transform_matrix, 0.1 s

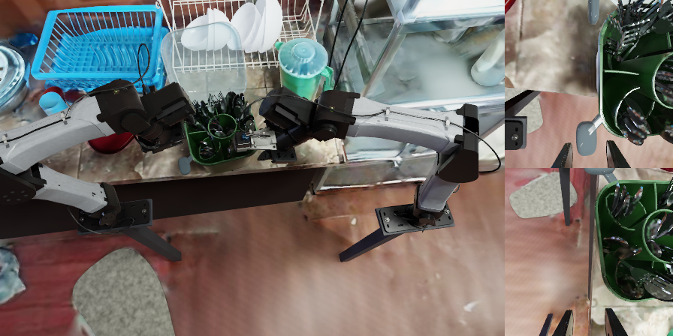R 110 14 206, 5 53 -85, 97 17 16, 28. L 141 234 213, 29 -7 -96, 27 -95 15, 29. Camera -242 29 930, 39 1 -92, 0 -100 -1
right matrix: -0.229 0.972 0.050 0.110 0.830 0.169 0.532 0.014 0.508 0.164 -0.845 0.206; gripper: 0.028
left matrix: 0.917 0.275 0.288 0.141 0.307 -0.949 -0.071 0.234 0.253 0.154 -0.955 0.213; gripper: 0.029

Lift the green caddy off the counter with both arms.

right matrix: -0.268 0.963 0.016 0.100 0.808 0.216 0.549 0.029 0.525 0.160 -0.836 0.211; gripper: 0.027
left matrix: 0.917 0.273 0.290 0.140 0.306 -0.949 -0.074 0.228 0.255 0.157 -0.954 0.209; gripper: 0.028
